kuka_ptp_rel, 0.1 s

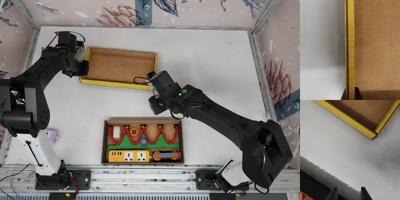R joints 43 95 66 -34 1 12, 290 -47 99, 33 29 -90, 50 -86 -9, 31. L joints -2 118 87 -40 1 3, 454 282 44, 30 -3 -95, -9 -100 0, 8. Camera -12 -4 847, 38 -2 -92, 0 -100 2

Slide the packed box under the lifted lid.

R: PTP_REL {A1 -0.24, A2 -0.96, A3 -1.45, A4 1.09, A5 -1.64, A6 -2.90}
R: GRIP(31.5)
L: PTP_REL {A1 0.13, A2 2.97, A3 4.63, A4 -1.73, A5 -0.41, A6 -0.47}
L: GRIP(0.0)
